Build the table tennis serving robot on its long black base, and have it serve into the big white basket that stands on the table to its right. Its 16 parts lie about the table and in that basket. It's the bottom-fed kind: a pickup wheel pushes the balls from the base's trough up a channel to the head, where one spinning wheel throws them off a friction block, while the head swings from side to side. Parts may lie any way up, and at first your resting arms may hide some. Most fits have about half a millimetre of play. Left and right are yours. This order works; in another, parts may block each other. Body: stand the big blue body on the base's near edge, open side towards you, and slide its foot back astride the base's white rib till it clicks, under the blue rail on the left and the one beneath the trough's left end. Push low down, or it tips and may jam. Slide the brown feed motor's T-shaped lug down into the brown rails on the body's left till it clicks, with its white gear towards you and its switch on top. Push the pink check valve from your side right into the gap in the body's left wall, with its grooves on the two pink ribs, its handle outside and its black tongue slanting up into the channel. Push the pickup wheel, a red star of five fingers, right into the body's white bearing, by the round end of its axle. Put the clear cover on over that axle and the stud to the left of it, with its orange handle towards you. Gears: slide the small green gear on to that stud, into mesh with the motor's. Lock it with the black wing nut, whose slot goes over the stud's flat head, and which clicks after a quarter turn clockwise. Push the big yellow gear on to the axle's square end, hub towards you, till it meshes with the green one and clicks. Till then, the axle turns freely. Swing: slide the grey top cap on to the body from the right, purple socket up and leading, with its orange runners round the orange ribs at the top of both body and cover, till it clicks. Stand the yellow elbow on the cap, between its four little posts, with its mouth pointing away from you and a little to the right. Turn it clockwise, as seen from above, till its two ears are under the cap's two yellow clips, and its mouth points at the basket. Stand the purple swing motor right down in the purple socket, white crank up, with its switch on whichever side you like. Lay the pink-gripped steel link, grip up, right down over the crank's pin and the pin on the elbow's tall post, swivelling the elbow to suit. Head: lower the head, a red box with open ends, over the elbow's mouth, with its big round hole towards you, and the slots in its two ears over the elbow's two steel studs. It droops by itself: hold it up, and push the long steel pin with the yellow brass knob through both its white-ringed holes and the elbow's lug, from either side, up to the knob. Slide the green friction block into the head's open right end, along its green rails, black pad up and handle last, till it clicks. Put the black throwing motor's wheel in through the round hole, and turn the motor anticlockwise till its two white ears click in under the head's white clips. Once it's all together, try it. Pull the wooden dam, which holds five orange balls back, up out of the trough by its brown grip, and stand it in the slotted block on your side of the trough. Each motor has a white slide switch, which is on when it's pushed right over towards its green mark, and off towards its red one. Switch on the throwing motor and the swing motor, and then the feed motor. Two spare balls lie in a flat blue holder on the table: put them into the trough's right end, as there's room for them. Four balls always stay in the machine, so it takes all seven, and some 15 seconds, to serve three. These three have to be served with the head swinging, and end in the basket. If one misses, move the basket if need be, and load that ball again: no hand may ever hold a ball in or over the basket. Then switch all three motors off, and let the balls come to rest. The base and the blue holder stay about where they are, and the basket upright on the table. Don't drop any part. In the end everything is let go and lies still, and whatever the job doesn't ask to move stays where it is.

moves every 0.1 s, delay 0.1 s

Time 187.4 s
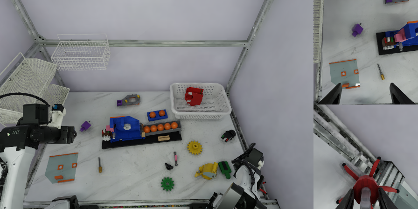C550 R618714310561579498561451437036 L406661341498587550600501502071

R500500500500500500464
R500500500500500500464
hold
hold
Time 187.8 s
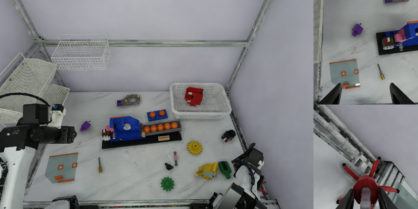C550 R618714310561579498561451437036 L406661341498587550600501502071

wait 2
R500483502501500499490
R501466504501499499490
R500455516501492497490
R500449529501486495490
R494466537499479495490
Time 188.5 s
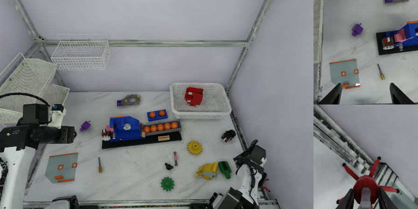C550 R618704314564577504563451439036 L406661341498587550600501502071

R490480539497477496490
R489489541497476495490
R489488546499476493490
R489484550502475492490
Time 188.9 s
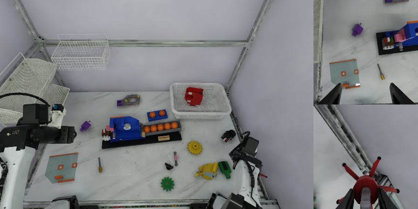C550 R613702325562576516575447460036 L406661341498587550600501502071

R488481551504476491490
R494482539505483492490
R491481539505483492490
R487480541505482492490
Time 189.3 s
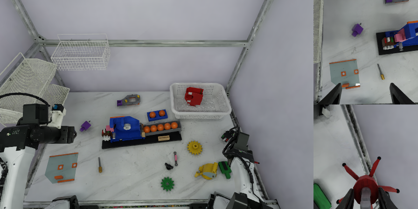C550 R608701336562573529579443476036 L406661341498587550600501502071

R488481536505484493490
R486480538506483493490
R483478540507482492490
R484479537506484493490
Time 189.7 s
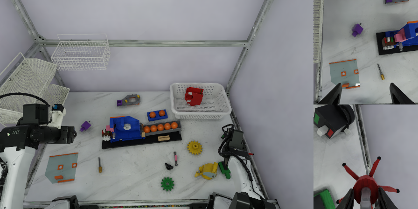C550 R603700344559571539579440489036 L406661341498587550600501502071

R480479537507483493490
R478477538507483493490
R480477535508485493490
R476476536508484493490
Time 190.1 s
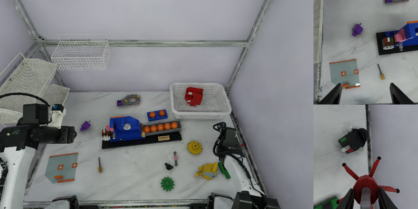C550 R595698352554567551577436503036 L406661341498587550600501502071

R474474537509483493490
R476475534508484494490
R473474533509484493490
R469471534510483493490
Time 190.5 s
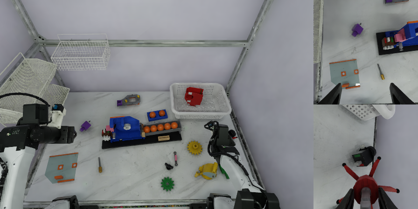C550 R587697359547564560572432516036 L406661341498587550600501502071

R470471532510484494490
R469471531510484494490
R466470531511484494490
R467470530511485494490
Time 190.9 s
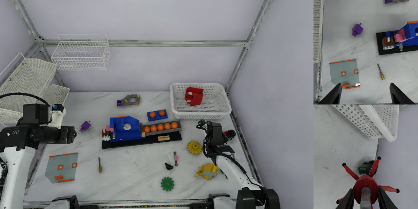C550 R577695365540561569564428526036 L406661341498587550600501502071

R464468529512484494490
R462466528513484494490
R463466526513485495490
R461466524513484495490
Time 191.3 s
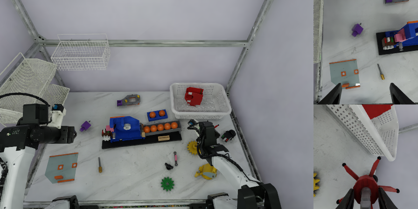C550 R563692370528555578553423536036 L406661341498587550600501502071

R460465523513484495490
R460466521513485496490
R457465519513484497490
R455464518513484497490
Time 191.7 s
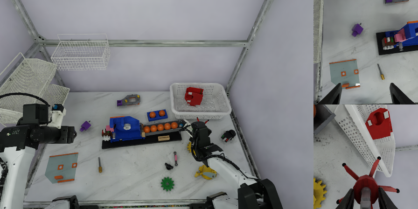C550 R552690372518551584542419540036 L406661341498587550600501502071

R456463517514485497490
R454463515514484497490
R453462512515484498490
R454462510514485499490
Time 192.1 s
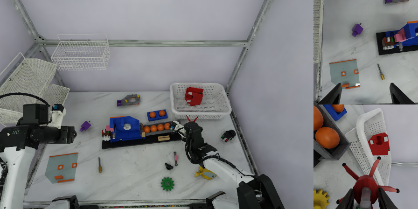C550 R540688373507547588531415542036 L406661341498587550600501502071

R453462508515485499490
R452461506515485499490
R453461505515485499490
R452460502515485500490
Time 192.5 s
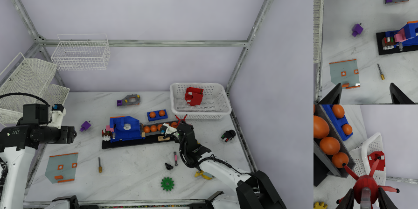C550 R527685372494541591519411542036 L406661341498587550600501502071

R452459500516485500490
R451458498516485501490
R451458495516485502490
R451458493516485502490
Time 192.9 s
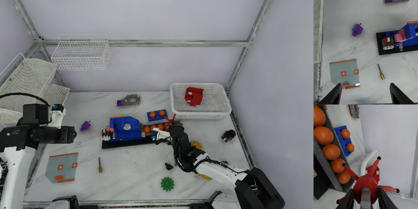C550 R514682369481536591508408538036 L406661341498587550600501502071

R451457491516485502490
R452457489516485503490
R452456486516485504490
R453456484516485504490
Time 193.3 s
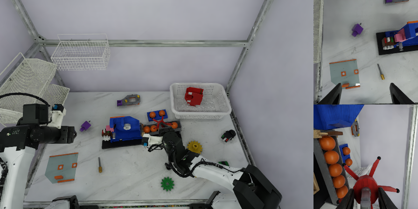C550 R500678364467530590498405531036 L406661341498587550600501502071

R465460490514489505490
R465462490514490506490
R462464488514490506490
R453465483515487506490
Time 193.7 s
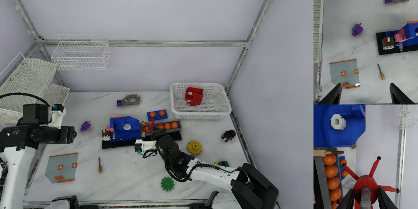C550 R490676358456524587491403523036 L406661341498587550600501502071

R464465488513491507490
R467473496512493508490
R466481500511495509490
R459491500511494509490
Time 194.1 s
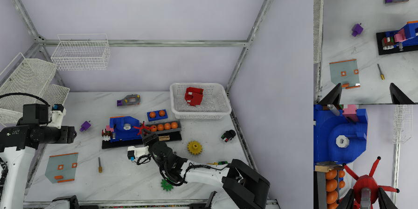C550 R479678354448520583486402515036 L406661341498587550600501502071

R468485499510495510490
R472484501510496512490
R473484503510497513490
R468496502510496512490
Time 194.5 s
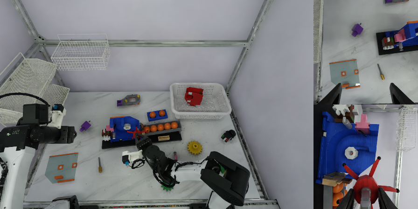C550 R472686353444519581485402512036 L406661341498587550600501502071

R474493501508497511490
R477492500509497512490
R477490500510497514490
R475496500509496513490
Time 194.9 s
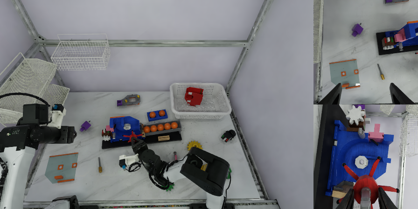C550 R466696353442517580484402510036 L406661341498587550600501502071

R479496499508497511490
R482487506508497512490
R483478512508498513490
R484478515508498512490
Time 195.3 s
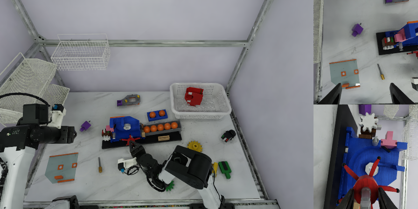C550 R463704353441516579483402508036 L406661341498587550600501502071

R487481515507498511490
R490483513506498509490
R490483511505498509490
R489482509505498509490
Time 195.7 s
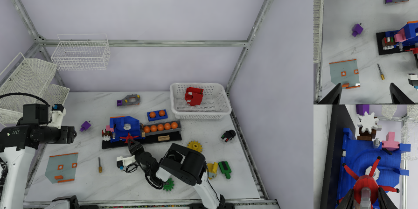C550 R461706357440514579486401506036 L406661341498587550600501502071

R489482509505498509490
R489484509505498508490
R491483509505498508490
R491481507505498508490
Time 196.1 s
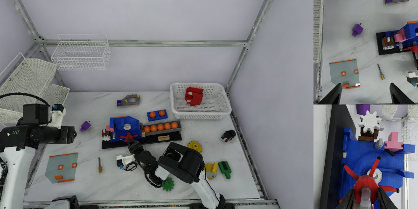C550 R460707359439513578486401506036 L406661341498587550600501502071

R492479504505499508490
R492478503505499508490
R492479503505499508490
R492479503505499508490
R492479503505499508490
R492479503505499508490
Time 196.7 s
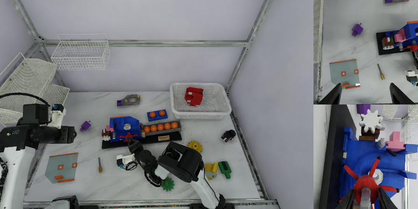C550 R460707359439513578487401505036 L406661341498587550600501502071

R492479502505499508490
R494481502504499507490
R496485501503499505490
R496487501503499505490
